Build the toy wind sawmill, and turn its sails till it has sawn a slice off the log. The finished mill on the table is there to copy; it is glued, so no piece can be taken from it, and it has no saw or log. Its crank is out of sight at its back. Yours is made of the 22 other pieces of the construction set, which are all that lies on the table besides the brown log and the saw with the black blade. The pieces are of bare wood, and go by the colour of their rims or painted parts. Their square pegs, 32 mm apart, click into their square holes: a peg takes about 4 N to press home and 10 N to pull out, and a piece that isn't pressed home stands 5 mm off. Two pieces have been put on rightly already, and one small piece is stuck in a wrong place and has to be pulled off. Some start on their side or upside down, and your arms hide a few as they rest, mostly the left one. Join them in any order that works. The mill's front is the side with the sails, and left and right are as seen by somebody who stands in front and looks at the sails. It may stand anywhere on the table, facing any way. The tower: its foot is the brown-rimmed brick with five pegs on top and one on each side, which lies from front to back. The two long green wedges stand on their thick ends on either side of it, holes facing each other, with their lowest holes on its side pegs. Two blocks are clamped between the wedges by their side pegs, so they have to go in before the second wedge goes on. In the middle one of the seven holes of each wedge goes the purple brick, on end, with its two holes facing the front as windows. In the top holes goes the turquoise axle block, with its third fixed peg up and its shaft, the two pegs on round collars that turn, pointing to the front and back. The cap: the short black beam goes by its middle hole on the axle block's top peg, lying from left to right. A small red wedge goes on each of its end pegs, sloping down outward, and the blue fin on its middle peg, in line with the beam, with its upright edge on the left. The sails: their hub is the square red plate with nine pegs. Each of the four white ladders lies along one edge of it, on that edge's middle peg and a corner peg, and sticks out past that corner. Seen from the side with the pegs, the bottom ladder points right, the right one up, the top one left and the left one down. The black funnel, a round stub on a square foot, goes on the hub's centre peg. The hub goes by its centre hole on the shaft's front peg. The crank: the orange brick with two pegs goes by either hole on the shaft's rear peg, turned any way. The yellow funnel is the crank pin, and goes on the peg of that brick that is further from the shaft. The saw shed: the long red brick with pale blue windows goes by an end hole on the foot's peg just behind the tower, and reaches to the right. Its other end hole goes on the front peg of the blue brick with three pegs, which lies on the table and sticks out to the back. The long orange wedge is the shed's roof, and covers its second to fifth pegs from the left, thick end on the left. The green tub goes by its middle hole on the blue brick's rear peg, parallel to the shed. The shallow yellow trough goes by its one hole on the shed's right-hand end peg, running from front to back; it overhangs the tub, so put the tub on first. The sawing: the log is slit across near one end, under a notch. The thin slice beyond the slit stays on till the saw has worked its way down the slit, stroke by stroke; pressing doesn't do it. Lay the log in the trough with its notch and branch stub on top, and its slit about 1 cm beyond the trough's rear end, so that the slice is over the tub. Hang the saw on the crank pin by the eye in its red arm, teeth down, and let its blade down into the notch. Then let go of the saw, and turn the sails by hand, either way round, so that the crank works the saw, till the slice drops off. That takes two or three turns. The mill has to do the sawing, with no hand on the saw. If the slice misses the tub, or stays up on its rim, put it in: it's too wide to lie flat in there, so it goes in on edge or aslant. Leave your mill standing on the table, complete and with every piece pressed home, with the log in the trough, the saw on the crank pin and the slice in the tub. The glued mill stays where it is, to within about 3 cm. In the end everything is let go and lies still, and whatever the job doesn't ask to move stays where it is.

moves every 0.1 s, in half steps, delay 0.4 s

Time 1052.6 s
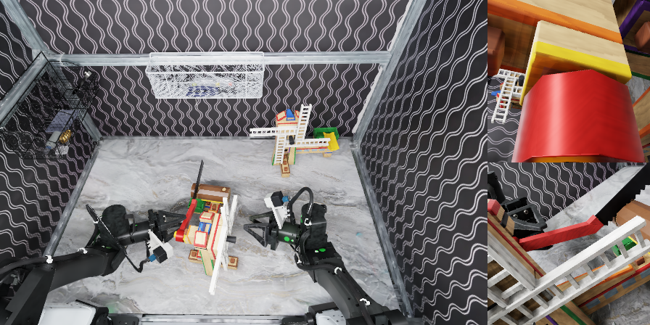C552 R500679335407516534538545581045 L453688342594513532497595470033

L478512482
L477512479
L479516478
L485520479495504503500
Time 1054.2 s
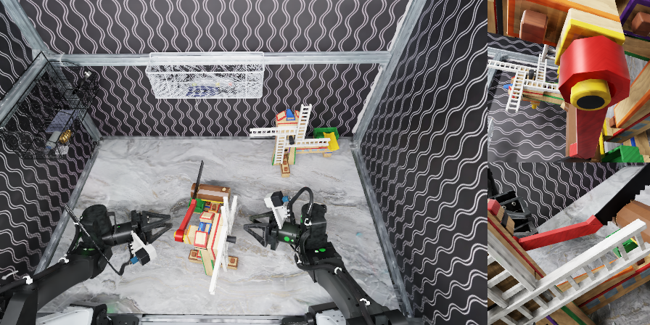C552 R500679335407516534538545581045 L443685340594512532498596471033

L499506498
hold
hold
hold
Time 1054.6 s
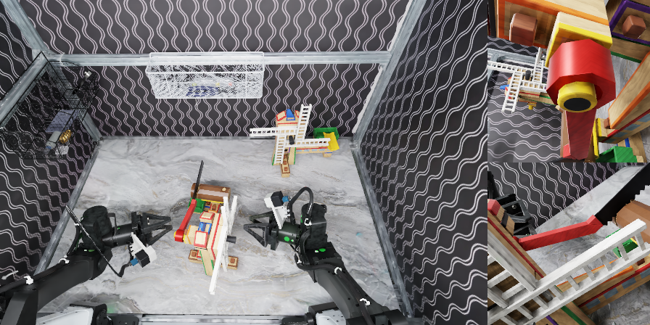C552 R500679335407516534538545581045 L443686339594513532497596471033

hold
R498506499492500500500 L495498511494496500500
R498512501481500501500 L490494522487494501500
R496518501471500500500 L479488538475488500500
R494522500464500503500 L474478551467486499500
R491522502458502503500 L467478553458482501500
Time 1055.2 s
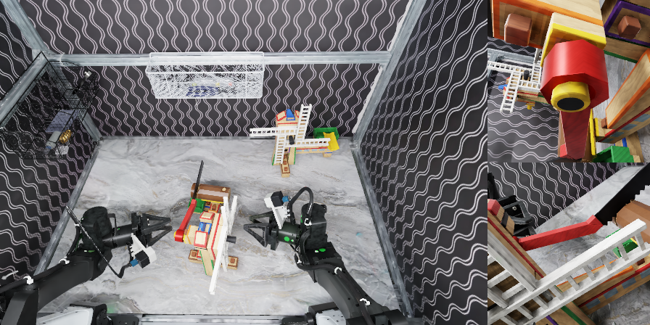C552 R500679335407516534538545581045 L443687339594513532497595470033

R491522504453502504500 L465486546448482501500
R491520504451502504460 L461494537442480499500
R489522501449502503460 L461498531440480499500
R488522497449502503474 L459500522438478498500
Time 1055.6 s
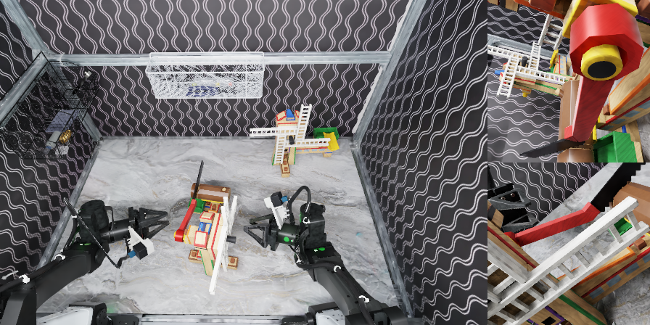C552 R500681335408519533538554575045 L440685343593516535498593464033

R489524495447502504500 L460498516438480498500
R489524495448502503500 L460496510438478498500
R489522495448502503500 L460496504439480496500
R488520493448502503500 L460496495439480496500
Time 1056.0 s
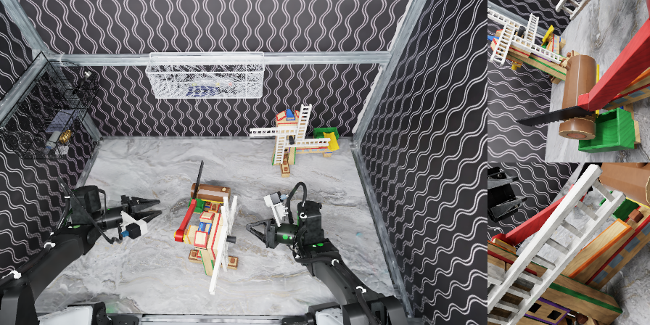C552 R500685336408525530539570560003 L434681350589523539502584446033

R488520491448502503500 L461494492439480496500
R489522489448504503500 L464494486438480494500
R489520487448504503500 L466492481438480494500
R487518486448504501500 L467492477438480492500
